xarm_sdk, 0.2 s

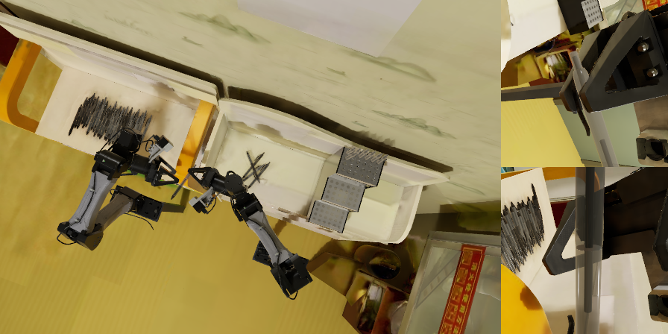R 182 96 280, 4 99 -16, 14 16 98, 14. L 150 148 289, 7 -90 -43, -33 -43 84, 80. Camera 112 -140 1508, 13 5 -99, 36 -93 0
right.set_servo_cartesian([182.3, 96.3, 279.8, 99.6, -7.4, 176.7])
right.set_gripper_position(131)
left.set_servo_cartesian([149.8, 148.5, 289.0, 117.1, -19.0, -5.2])
left.set_gripper_position(738)

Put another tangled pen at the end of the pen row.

right.set_servo_cartesian([184.7, 109.7, 318.9, 93.0, -0.9, 176.8])
right.set_gripper_position(0)
left.set_servo_cartesian([137.7, 127.8, 303.1, 108.6, -4.4, -4.5])
